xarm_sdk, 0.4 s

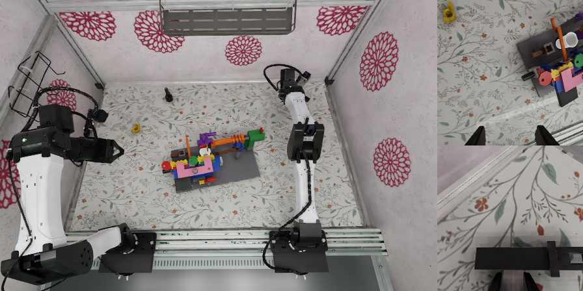R 650 -398 25, 50 -50 -70, -72 -70 -1, 15. L 254 297 269, 35 -29 -89, -23 -95 22, 44. Camera -42 -35 905, 44 1 -90, -1 -100 -2
right.set_servo_cartesian([649.6, -398.3, 24.7, -179.0, -45.5, -46.4])
right.set_gripper_position(136)
left.set_servo_cartesian([253.6, 297.2, 269.1, 165.9, -23.6, -7.7])
left.set_gripper_position(407)

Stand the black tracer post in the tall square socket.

right.set_servo_cartesian([647.8, -398.3, 37.1, -179.0, -45.4, -46.4])
right.set_gripper_position(0)
left.set_servo_cartesian([253.7, 297.2, 269.1, 166.0, -23.6, -7.7])
left.set_gripper_position(408)
